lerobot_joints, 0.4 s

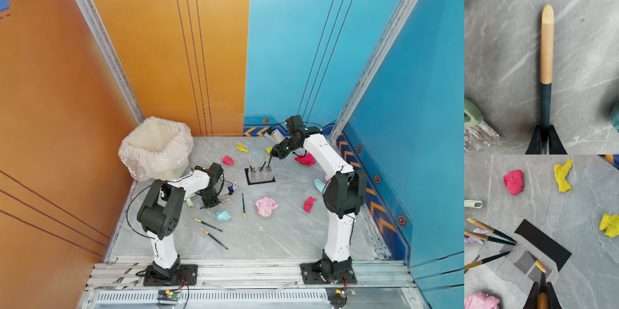R joints 12 119 113 -58 -21 -25, 472 -134 169, 32 44 -84, 70 -71 -11, 9. L joints -25 106 66 -51 0 46, 289 168 13, 0 0 -100, -95 -32 0, 9. Camera -121 64 867, 65 0 -76, -1 -100 -1
{"right_j1.pos": 12.4, "right_j2.pos": 118.8, "right_j3.pos": 113.1, "right_j4.pos": -58.3, "right_j5.pos": -21.5, "right_j6.pos": -25.1, "right_grip.pos": 10, "left_j1.pos": -25.4, "left_j2.pos": 105.6, "left_j3.pos": 66.4, "left_j4.pos": -50.6, "left_j5.pos": 0.1, "left_j6.pos": 46.1, "left_grip.pos": 10}

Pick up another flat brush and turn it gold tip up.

{"right_j1.pos": 12.2, "right_j2.pos": 114.7, "right_j3.pos": 111.7, "right_j4.pos": -62.2, "right_j5.pos": -21.3, "right_j6.pos": -25.3, "right_grip.pos": 26, "left_j1.pos": -25.6, "left_j2.pos": 101.1, "left_j3.pos": 67.7, "left_j4.pos": -54.0, "left_j5.pos": 1.4, "left_j6.pos": 43.6, "left_grip.pos": 0}
